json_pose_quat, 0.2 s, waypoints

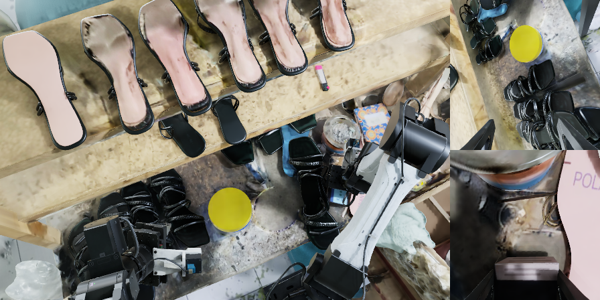R 216 -450 28, 29 -18 -94, -59 -81 -2, 61. L 208 73 289, 28 -49 -82, -79 37 -49, 69. Camera 60 4 1056, 35 -16 -92, -41 -91 0
{"right": {"position": [0.216, -0.450, 0.028], "rotation": [0.043, 0.936, -0.308, 0.166], "gripper": 0.061}, "left": {"position": [0.208, 0.073, 0.289], "rotation": [0.000, 0.477, -0.827, 0.296], "gripper": 0.069}}

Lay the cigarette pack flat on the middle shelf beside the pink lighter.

{"right": {"position": [0.219, -0.457, 0.073], "rotation": [0.048, 0.935, -0.307, 0.172], "gripper": 0.057}, "left": {"position": [0.208, 0.072, 0.288], "rotation": [0.002, 0.480, -0.826, 0.294]}}
